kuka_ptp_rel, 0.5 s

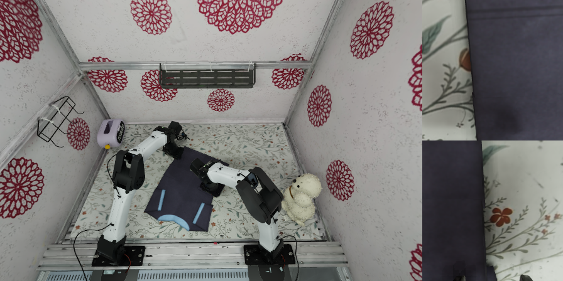R joints 43 110 73 -52 10 73, 271 -88 24, 15 -12 -98, -50 -86 3, 37. L joints -21 141 121 -61 1 9, 481 121 27, 17 -8 -98, -49 -87 -1, 37. Camera -130 -67 875, 65 -1 -76, -1 -100 0

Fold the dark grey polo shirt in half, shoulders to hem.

R: PTP_REL {A1 -14.19, A2 -7.38, A3 6.74, A4 -10.90, A5 0.06, A6 -14.53}
R: GRIP(41.9)
L: PTP_REL {A1 3.17, A2 -27.67, A3 -38.08, A4 15.33, A5 1.95, A6 3.41}
L: GRIP(37.8)
